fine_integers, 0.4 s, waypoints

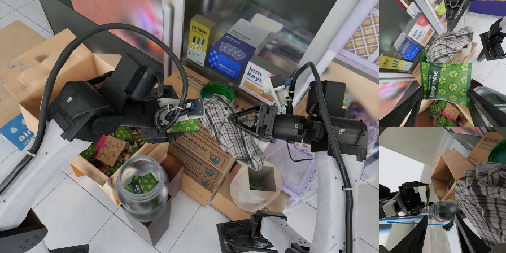R 212 -209 791, 47 80 -36, 19 -49 -85, 49. L 241 -74 785, 28 -66 -70, -91 5 -41, 72. Camera -81 -10 1297, 49 -15 -86, -16 -98 8
21186,-20864,79070,-19909,1024,-6282,4932,24137,-7417,78489,17097,-21018,10984,7202

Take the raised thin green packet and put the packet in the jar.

20069,-18453,81880,-18769,-1518,-6384,4964,22275,-9954,80187,14458,-22477,11675,6784
